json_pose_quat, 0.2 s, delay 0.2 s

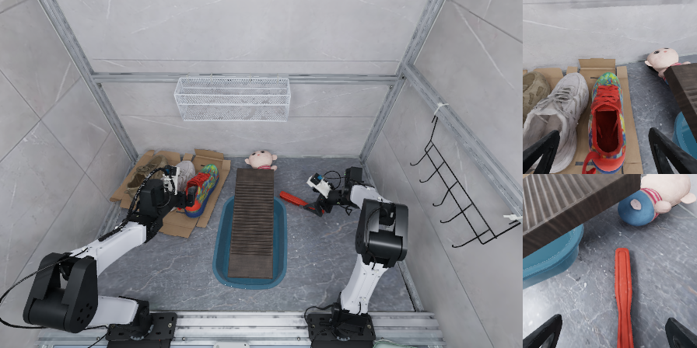R 425 -255 99, 38 69 -61, 88 -48 -1, 94. L 415 228 183, 89 -19 -42, -21 -98 1, 94. Camera -129 -52 899, 65 -1 -76, 0 -100 1
{"right": {"position": [0.425, -0.255, 0.099], "rotation": [0.227, -0.774, -0.455, -0.377], "gripper": 0.094}, "left": {"position": [0.415, 0.228, 0.183], "rotation": [0.062, 0.837, -0.085, 0.537], "gripper": 0.094}}

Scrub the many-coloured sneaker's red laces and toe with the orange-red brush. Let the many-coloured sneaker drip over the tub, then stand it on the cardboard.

{"right": {"rotation": [0.226, -0.774, -0.455, -0.378]}, "left": {"position": [0.412, 0.229, 0.190], "rotation": [0.062, 0.840, -0.085, 0.532]}}
